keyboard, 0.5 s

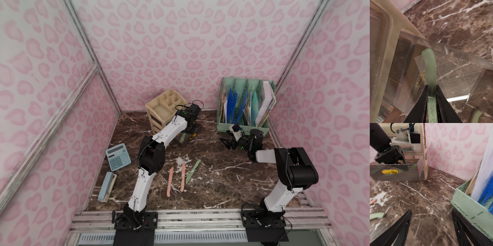R 234 766 536, -72 27 64, 67 2 74, 75. L -3 767 586, -6 90 42, 90 23 -37, 17. Camera 884, -1 77 64, 100 1 0

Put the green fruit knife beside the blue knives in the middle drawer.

L> r1 x2
